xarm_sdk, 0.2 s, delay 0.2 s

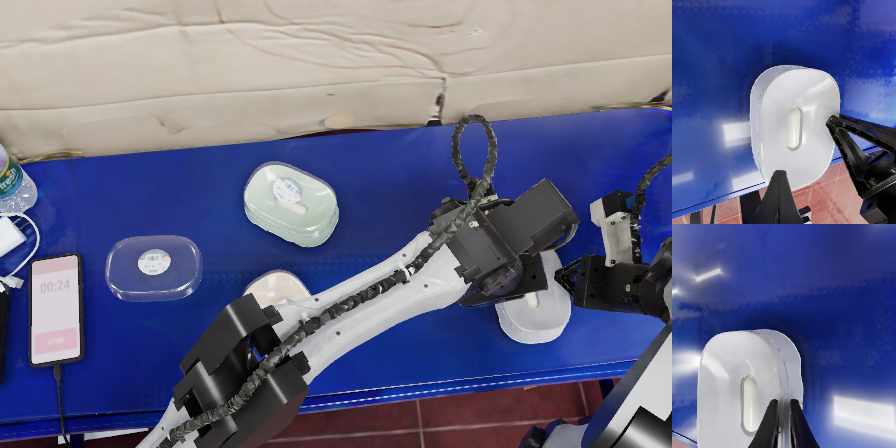R 248 -341 55, 45 38 -81, -4 -90 -44, 11. L 235 -252 98, 12 -40 -91, 0 -92 40, 0. Camera -27 -8 932, 40 -4 -92, -10 -100 0
right.set_servo_cartesian([248.2, -340.6, 55.0, -151.7, -22.8, -14.1])
right.set_gripper_position(96)
left.set_servo_cartesian([235.4, -252.4, 97.5, 156.3, -6.2, 2.8])
left.set_gripper_position(0)

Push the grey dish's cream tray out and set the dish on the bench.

right.set_servo_cartesian([253.4, -337.4, 54.0, -149.8, -24.6, -14.3])
right.set_gripper_position(31)
left.set_servo_cartesian([243.8, -262.2, 86.4, 155.9, -8.2, 4.2])
